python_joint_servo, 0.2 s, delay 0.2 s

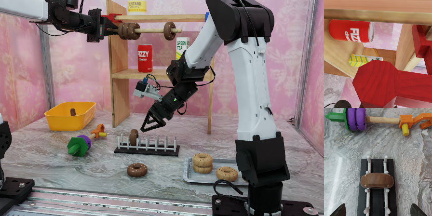R joints 30 107 67 -23 -39 -51, 307 -6 90, -1 72 -70, 100 2 1, 74. L joints -14 82 75 -3 25 -89, 427 124 377, 76 -63 -16, 16 -7 99, 13. Camera -508 -185 358, 96 15 -25, 16 -99 0
right.servo_j([0.532, 1.861, 1.175, -0.406, -0.675, -0.897])
right.gripper.move(0.074)
left.servo_j([-0.242, 1.431, 1.308, -0.050, 0.434, -1.546])
left.gripper.move(0.013)

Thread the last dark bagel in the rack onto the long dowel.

right.servo_j([0.618, 1.971, 1.193, -0.278, -0.596, -0.803])
right.gripper.move(0.069)
left.gripper.move(0.000)
